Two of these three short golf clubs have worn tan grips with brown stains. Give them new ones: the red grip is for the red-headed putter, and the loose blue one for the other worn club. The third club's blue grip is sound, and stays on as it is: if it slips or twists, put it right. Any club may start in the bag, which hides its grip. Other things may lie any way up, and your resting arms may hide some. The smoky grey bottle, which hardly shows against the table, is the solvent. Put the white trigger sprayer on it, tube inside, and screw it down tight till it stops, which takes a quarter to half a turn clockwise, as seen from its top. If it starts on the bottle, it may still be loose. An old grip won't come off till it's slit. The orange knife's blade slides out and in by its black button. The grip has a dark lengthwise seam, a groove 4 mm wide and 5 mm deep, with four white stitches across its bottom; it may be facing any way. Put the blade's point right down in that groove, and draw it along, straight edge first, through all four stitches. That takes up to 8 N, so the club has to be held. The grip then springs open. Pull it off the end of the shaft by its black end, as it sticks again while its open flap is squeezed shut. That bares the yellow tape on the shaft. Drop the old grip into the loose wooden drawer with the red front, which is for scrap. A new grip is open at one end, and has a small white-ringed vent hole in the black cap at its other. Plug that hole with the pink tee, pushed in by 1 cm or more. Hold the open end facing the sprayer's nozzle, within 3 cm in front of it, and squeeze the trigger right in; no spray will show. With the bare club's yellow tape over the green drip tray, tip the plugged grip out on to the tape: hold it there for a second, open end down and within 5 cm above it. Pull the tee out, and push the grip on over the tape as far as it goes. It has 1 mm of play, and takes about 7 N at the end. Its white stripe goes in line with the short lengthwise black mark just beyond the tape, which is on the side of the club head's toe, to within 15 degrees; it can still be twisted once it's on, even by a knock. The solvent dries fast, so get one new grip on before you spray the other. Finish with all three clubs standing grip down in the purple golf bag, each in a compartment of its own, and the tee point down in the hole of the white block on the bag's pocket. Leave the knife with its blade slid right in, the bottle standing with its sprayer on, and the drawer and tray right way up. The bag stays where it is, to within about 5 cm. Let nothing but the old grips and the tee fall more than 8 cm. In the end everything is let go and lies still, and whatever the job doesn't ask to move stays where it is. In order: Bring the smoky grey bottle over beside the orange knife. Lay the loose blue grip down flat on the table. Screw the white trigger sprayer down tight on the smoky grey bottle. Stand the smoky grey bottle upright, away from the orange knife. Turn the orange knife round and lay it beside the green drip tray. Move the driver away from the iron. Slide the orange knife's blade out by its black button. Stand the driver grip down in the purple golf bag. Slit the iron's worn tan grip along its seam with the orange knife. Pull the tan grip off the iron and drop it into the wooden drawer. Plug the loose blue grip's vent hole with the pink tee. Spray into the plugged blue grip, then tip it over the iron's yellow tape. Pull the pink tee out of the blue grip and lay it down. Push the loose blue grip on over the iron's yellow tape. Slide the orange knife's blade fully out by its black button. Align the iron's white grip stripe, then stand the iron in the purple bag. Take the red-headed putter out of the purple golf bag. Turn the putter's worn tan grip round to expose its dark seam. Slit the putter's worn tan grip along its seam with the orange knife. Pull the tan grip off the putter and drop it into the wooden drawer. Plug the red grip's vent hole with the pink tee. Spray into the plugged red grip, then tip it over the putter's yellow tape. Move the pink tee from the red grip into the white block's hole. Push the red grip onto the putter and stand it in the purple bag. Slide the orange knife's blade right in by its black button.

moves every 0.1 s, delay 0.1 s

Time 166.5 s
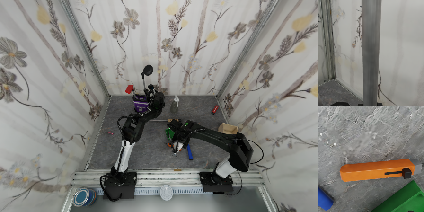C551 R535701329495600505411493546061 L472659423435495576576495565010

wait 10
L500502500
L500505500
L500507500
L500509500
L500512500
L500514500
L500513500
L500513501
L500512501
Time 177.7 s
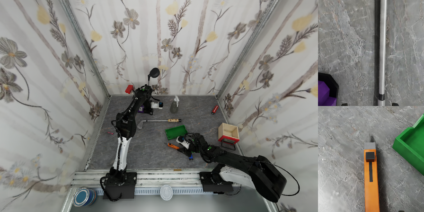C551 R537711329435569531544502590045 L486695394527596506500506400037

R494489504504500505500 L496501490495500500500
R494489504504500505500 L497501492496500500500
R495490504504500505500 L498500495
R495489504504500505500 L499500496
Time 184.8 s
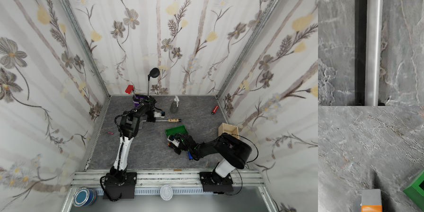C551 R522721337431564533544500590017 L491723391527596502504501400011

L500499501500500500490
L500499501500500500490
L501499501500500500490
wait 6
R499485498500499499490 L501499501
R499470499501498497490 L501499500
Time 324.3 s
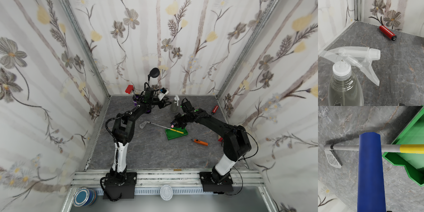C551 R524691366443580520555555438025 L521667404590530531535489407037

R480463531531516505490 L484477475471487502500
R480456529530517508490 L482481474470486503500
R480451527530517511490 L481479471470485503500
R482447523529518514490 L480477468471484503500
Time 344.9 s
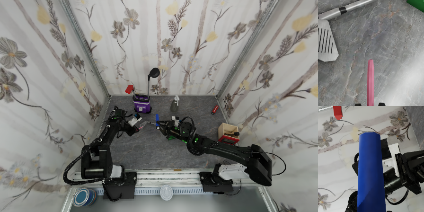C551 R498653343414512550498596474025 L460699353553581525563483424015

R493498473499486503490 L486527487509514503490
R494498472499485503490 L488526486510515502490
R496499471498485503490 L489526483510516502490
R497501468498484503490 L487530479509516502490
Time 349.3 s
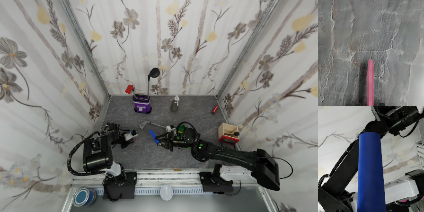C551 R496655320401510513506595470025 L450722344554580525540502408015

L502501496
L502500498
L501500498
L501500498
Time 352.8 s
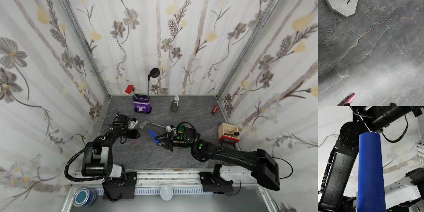C551 R496655320401510513506595470025 L462710350545587522589459481033

L512489527496469497495
L513488527496469497495
L514487527497469496500
L515486527497469495500
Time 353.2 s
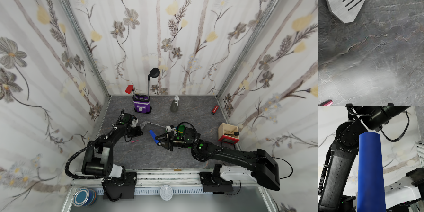C551 R496655320401510513506595470025 L468708352543587524589454508029

L516486526498469494500
L517485526498469494500
L518484526498469493500
L519482526499470492500
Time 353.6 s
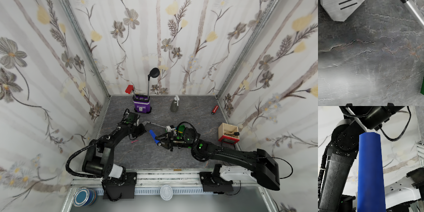C551 R496655320401510513506595470025 L475707355542587527580450533029

L519482525499470491500
L520482524499470491500
L521481523499470490500
L521480523499470489500
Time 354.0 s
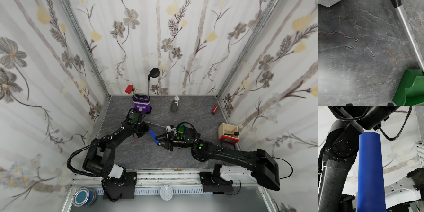C551 R496655320401510513506595470025 L483704356543585531565447554029

L520480522500471489500
L518481521500474490500
L515482521501477491500
L509484520503483494500
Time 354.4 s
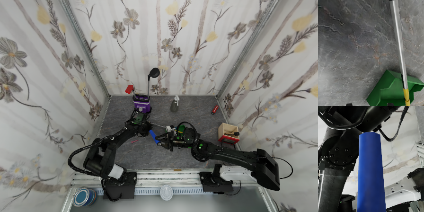C551 R496655320401510513506595470025 L489702357544583534547446570029

L507485519504485495500
L507485518504487496500
L507485517505489497500
L507485517505490497500
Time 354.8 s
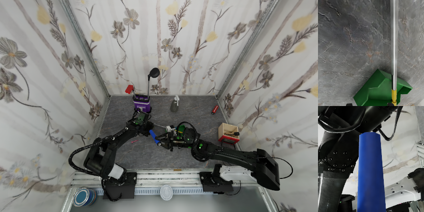C551 R496655320401510513506595470025 L491701358545582536537447576029

L507485516505490497500
L507485516505490497500
L507486516506491497500
L505486517506492498500
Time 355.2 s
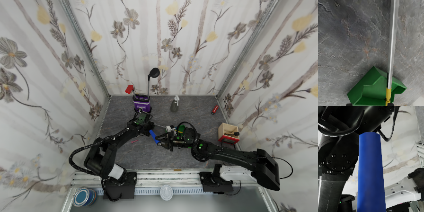C551 R496655320401510513506595470025 L493700358545582536532447579029

L504486517506492498500
L503487516506493499500
L503487516507494499500
L503487516507495500500
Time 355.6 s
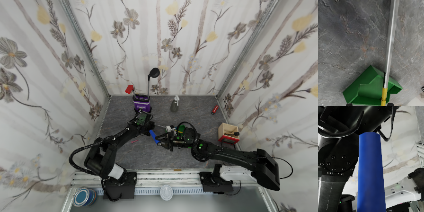C551 R496655320401510513506595470025 L494700358545581537528448580029

L502487516507496500500
L502488515507496500500
L502488515507496500500
L502488515507496500500
L502488515507496500500
L502488515507496500500
L502488514507496501500
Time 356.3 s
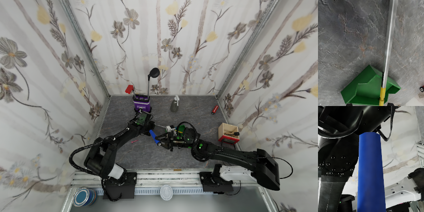C551 R496655320401510513506595470025 L494699359545581538527447580029

L501490513506497501500
L501493509505498500500
L499496506503498500500
L499497505
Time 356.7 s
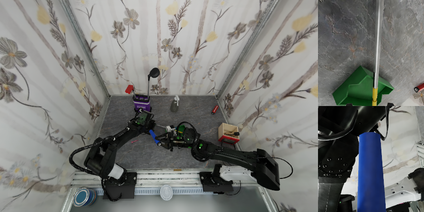C551 R496655320401510513506595470025 L495697361545579542526444579029

L499498504
L499498504
L499498504
L499498504
L499498504
L499498503
L499499502
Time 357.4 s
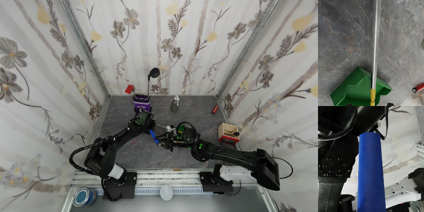C551 R496655320401510513506595470025 L495697362544579543525443578029

hold
hold
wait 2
R506498495
R512496490
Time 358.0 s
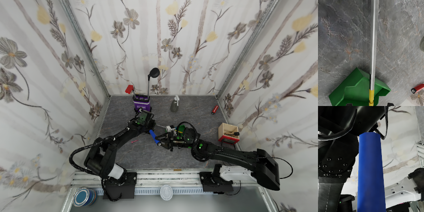C551 R496655320401510513506595470025 L495697362544578544525443578029

R515495488
R515495488
R511499490 L507511507
R508504493498500497490 L514522514
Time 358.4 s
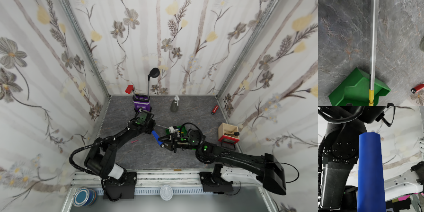C551 R501651316401507512503596471025 L495697363544578544525442578029

R505505495498501497490 L515525515
R504506497498501498490 L518526518
R504505497 L519520521503500499500
R503504498 L517515520504500499500
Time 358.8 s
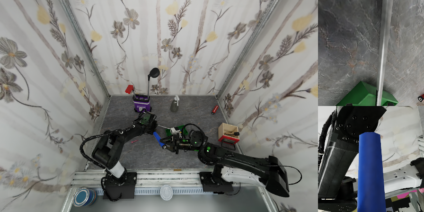C551 R502652314401509512505595471025 L499708366543580541526445580029

R502502499 L516514518504500499500
R501502499 L514511517503500498500
R501503499 L514511517503500498500
R501503499 L512511514
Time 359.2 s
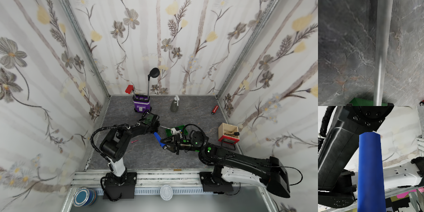C551 R503652314401509512505595471025 L503714371543580543526444579029

R501502499 L510508510
R501502500 L509506508
R501502500 L508504508
R500503500 L507505507
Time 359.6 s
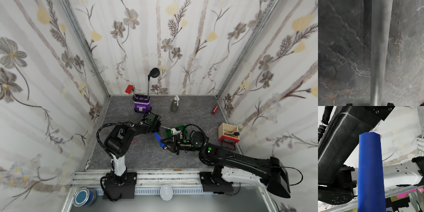C551 R503652314401509512505595471025 L505717373543579543526443578029

R500502500 L506506506
R500502500 L506507506
R500502500 L506507505
R500502500 L505504504
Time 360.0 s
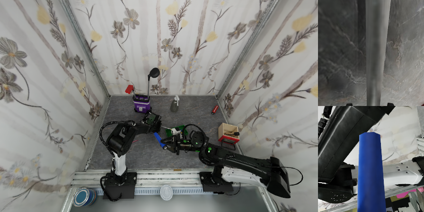C551 R503652314401509512505595470025 L506719375543579544525443578029

R500502500 L504502502
L503501502
L503501502
L502501502
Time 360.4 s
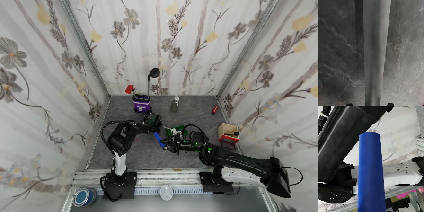C551 R503652314401509513505595470025 L507719375544578544525442578029

L502501501
L502502501
L502502501
L502502501
L502502501
L502502501
L502501500
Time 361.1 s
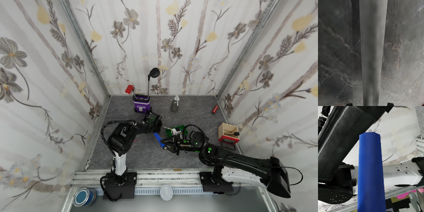C551 R503652314401510513505595469025 L507719375544578544525442578029

hold
hold
hold
L500500500500500500471
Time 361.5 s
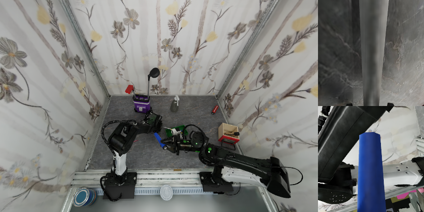C551 R503652314401510513505595469025 L507719375544579544525442578029

L500500500500500500471
L499500500500500500489
L499501499499500501489
L499501499499500501489
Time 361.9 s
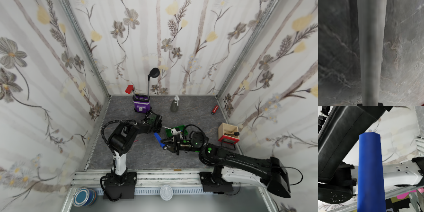C551 R503652314401510513505595469025 L508719376544578544525442578011

hold
hold
hold
hold
L497485499500500499490
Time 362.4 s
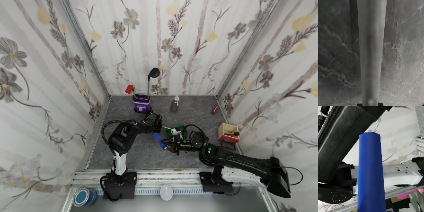C551 R503652314401510513505595469025 L508719376543579544525443578011

L496471499501501498490
L495458499502501497490
L490447499506503492490
L484440503510505488490
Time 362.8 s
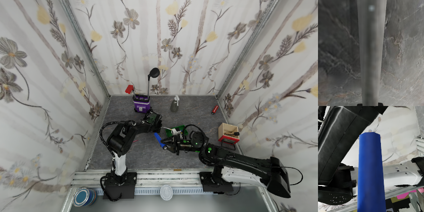C551 R503652314401510513505595469025 L507714374544579542525444579011

L483451503510505488490
L479460497510507489490
L480463491512509488490
L485466492512509489490
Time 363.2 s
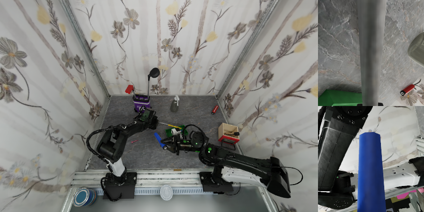C551 R503652314401510513505595469025 L499703375552572546520437575011

L485458495516509487490
L486454496519511485490
L483453492521512484490
L482453491523513483490
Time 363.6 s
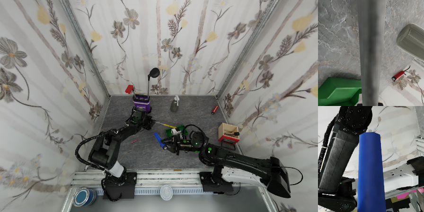C551 R503652314401510513505595469025 L491695373561561550514429569011

L485453490525514484490
L487454488526516484490
L487454485528517485490
L487454483529517486490
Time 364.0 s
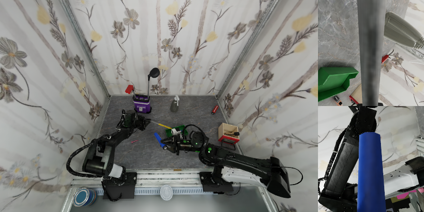C551 R503652314401510513505595469025 L484689371572544553507419558011

R514507498501495502490 L492459483527516490490
R525512497502491504490 L497463484524514493490
R529512496503489505490 L501468486521512495490
R524505492504488506490 L500473487518510497490
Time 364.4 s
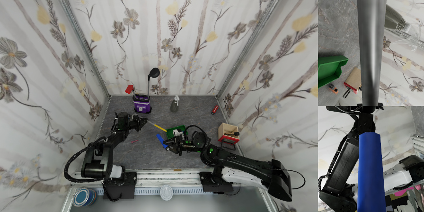C551 R510658315401510511506595468025 L481683368580530552504411546011

R517499486506486507490 L499476489516508498490
R515498486506488506490 L499478490515507498490
R513499488506489505490 L499480490515506499490
R510498490505492504490 L499482491514506499490
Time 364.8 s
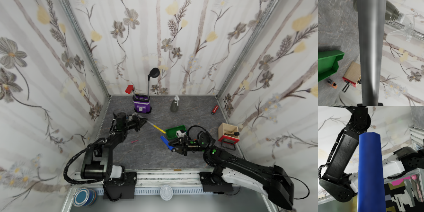C551 R515660312400505501504595470025 L480681367582526551503409542011

R508498492505493504490 L499481491513505499490
R508499493504494503490 L499481492513505499490
R508499495504495503490 L499482491513505499490
R508499495504495503490 L498482491513505499490
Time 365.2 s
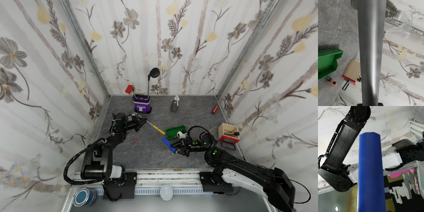C551 R517661310400503497504596472025 L480681366583525550503409541011

R505498496504496503490 L498482491513505499490
R503498497503497502490 L498482491513505499490
R502497498503498502490 L499482491513505500490
R501497500 L499483491513505500490
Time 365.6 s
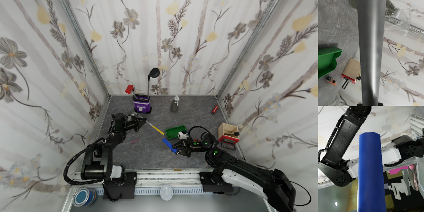C551 R518661309400502494503596473025 L479680366584523550502408539011

R501498500 L500484492512504500490
R501498501 L500484492512504500490
L500485492511504500490
L500485493511504500490
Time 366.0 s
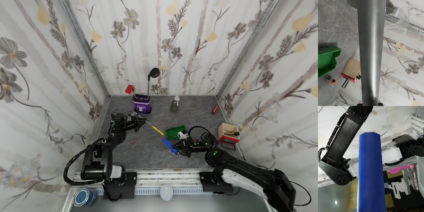C551 R518660309400501494503596474025 L479680365584522549502408538011

L500485493511504500490
L500485493511504500490
L500485493511503500490
L499485493511503500490
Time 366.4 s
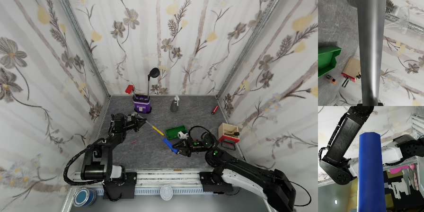C551 R519660309400500494502597475025 L479680365584522549502408538011

L499485493511503500490
L500485493511503500490
L500485494511503500490
L500485494511503500490
